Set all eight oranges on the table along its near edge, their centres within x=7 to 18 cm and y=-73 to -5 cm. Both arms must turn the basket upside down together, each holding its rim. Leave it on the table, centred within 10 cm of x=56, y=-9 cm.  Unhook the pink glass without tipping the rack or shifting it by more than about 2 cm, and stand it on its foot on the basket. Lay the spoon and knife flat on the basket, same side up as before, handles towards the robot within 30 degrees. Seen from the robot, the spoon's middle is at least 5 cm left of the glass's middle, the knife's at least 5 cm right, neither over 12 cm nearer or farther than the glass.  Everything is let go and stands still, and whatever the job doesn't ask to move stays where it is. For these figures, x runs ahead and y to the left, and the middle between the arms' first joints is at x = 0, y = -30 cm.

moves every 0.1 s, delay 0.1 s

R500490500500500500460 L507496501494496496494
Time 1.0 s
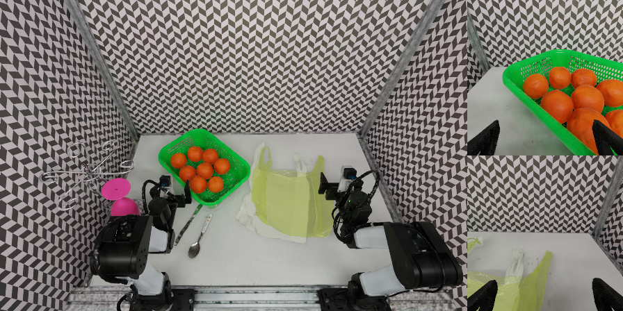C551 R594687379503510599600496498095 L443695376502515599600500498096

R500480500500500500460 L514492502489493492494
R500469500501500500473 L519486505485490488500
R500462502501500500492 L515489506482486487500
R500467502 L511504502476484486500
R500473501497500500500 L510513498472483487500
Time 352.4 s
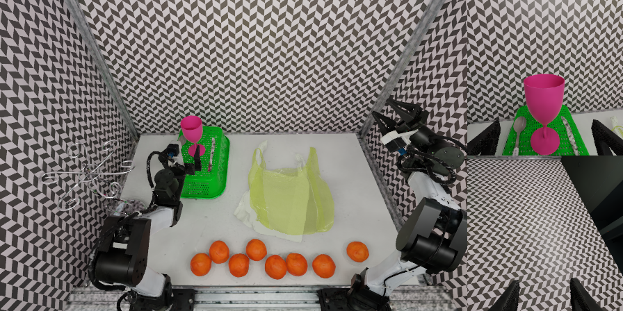C551 R602611382427471562526405485050 L456662393513488598599500487094

done
